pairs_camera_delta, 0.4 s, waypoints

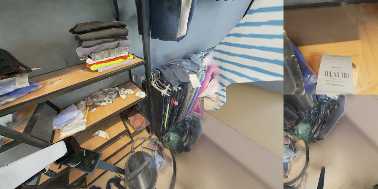R 532 -30 202, 19 33 92, 97 6 -23, 94. L -449 -88 294, -30 -9 95, 89 -39 24, 36. Camera 768, -11 -74 -67

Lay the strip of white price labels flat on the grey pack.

R: position x=+0 y=+0 z=+0 rotation rx=+0.1 ry=+0.0 rz=+0.0 grip=+1 | L: position x=-52 y=-2 z=-11 rotation rx=-2.9 ry=-7.0 rz=-5.5 grip=-1
